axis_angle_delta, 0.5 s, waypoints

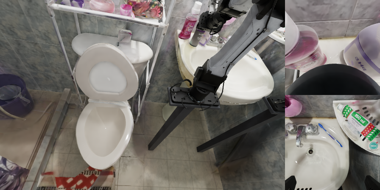R 276 -181 314, 47 -1 -88, -2 -100 0, 95. L 373 147 104, 69 -5 -72, -8 -100 -1, 48. Camera -314 519 449, 56 -14 -81, -1 -99 17

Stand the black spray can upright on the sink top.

right position: 0.0 0.0 0.0
left position: -0.2 0.0 -0.9; rotation: -0.05 0.98 -0.20 0.5; gripper: 3.6
